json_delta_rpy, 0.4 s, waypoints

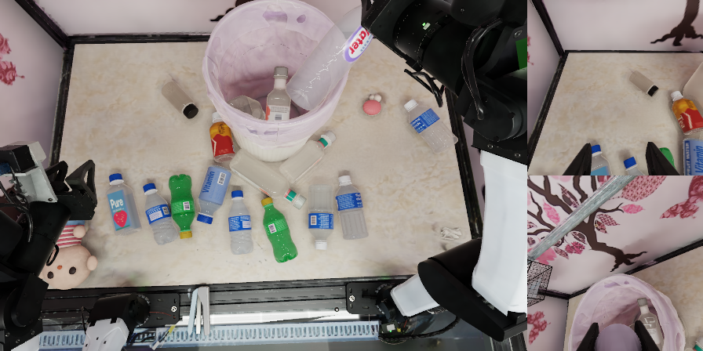R 456 -163 449, 86 22 -46, -10 -82 -57, 31. L 289 318 274, 87 -1 -50, -1 -100 1, 45. Camera 155 -2 759, 22 -1 -98, -4 -100 1

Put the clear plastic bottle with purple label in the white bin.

{"right": {"position": {"x": 15.4, "y": 11.7, "z": -0.7}, "rotation": {"roll": -0.3, "pitch": -2.1, "yaw": 0.0}, "grip": 0.00}, "left": {"position": {"x": 5.7, "y": 4.8, "z": -7.0}, "rotation": {"roll": 0.5, "pitch": 0.3, "yaw": 0.4}}}
